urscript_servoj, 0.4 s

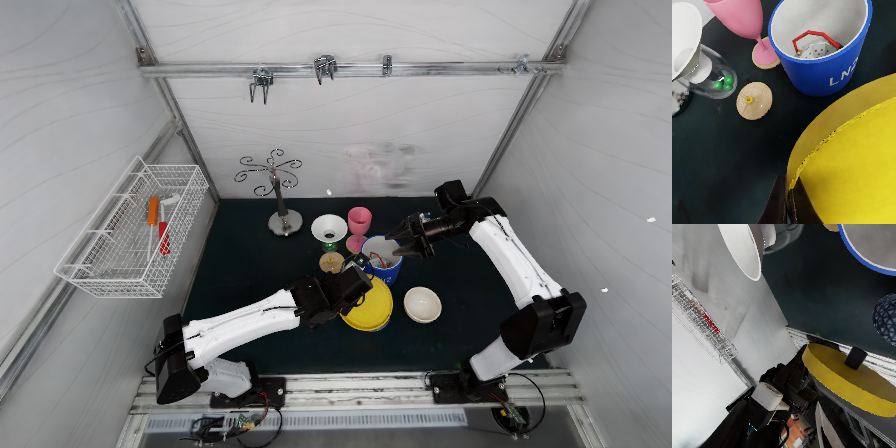R joints 12 92 94 -72 -59 49, 289 -95 296, -1 87 -49, -43 -44 -78, 49. L joints -64 79 69 -49 -29 -14, 221 41 202, 64 -20 -74, -57 -78 -27, 4. Camera -131 64 888, 64 -1 -77, -2 -100 0
servoj([0.2080, 1.6051, 1.6448, -1.2571, -1.0336, 0.8630]) # right
rq_move(120) # right
servoj([-1.1164, 1.3740, 1.1998, -0.8502, -0.5110, -0.2441]) # left
rq_move(245) # left

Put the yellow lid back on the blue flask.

servoj([0.2745, 1.6055, 1.6634, -1.2622, -1.0368, 0.8613]) # right
rq_move(118) # right
servoj([-1.0841, 1.1154, 0.8253, -0.1564, -0.5570, 0.3797]) # left
rq_move(255) # left
